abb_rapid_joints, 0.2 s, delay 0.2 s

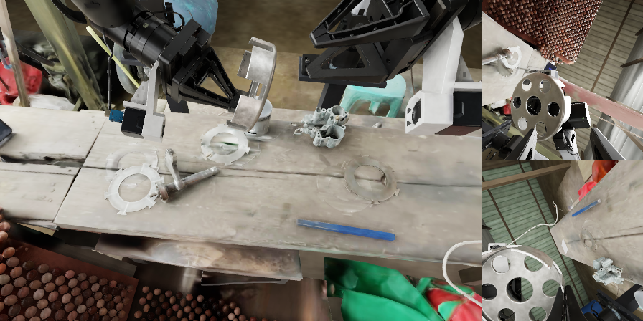R joints 18 84 49 -2 -46 77, 323 6 187, 30 86 -41, -39 -29 -87, 4. L joints 4 82 67 -32 66 -65, 346 100 281, 34 -89 -30, 41 -15 90, 55. Camera 574 52 430, -54 -7 -84, -13 99 0
T_ROB_R: MoveAbsJ [18.4,84.2,49.0,-1.8,-46.4,77.1], vmax, fine, tool0;
T_ROB_R: g_MoveTo 3.7;
T_ROB_L: MoveAbsJ [4.3,82.5,67.1,-32.0,66.0,-64.8], vmax, fine, tool0;
T_ROB_L: g_MoveTo 54.7;

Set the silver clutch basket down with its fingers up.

T_ROB_R: MoveAbsJ [30.4,90.7,64.2,-32.0,-16.0,64.7], vmax, fine, tool0;
T_ROB_R: g_MoveTo 0.0;
T_ROB_L: MoveAbsJ [12.2,92.5,80.1,-76.3,38.5,-25.8], vmax, fine, tool0;
T_ROB_L: g_MoveTo 49.7;
